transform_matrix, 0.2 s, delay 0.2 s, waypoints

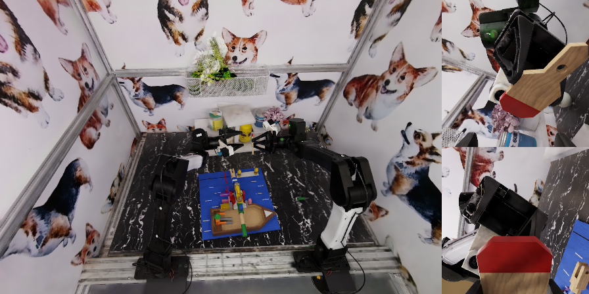R 423 -87 243, 12 98 -12, 26 -15 -95, 43. L 444 -22 249, 4 -99 11, -34 -12 -93, 60. Camera -145 74 863, 66 -1 -75, -3 -100 -2
right matrix: 0.958 0.259 0.124 0.423 -0.087 -0.152 0.985 -0.087 0.274 -0.954 -0.123 0.243; gripper: 0.043
left matrix: -0.940 -0.337 0.045 0.444 -0.004 -0.121 -0.993 -0.022 0.340 -0.934 0.112 0.249; gripper: 0.060

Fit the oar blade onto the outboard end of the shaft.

right matrix: 0.959 0.258 0.117 0.423 -0.079 -0.153 0.985 -0.087 0.273 -0.954 -0.127 0.243; gripper: 0.000
left matrix: -0.986 0.135 -0.098 0.453 0.077 -0.152 -0.985 -0.038 -0.148 -0.979 0.139 0.242
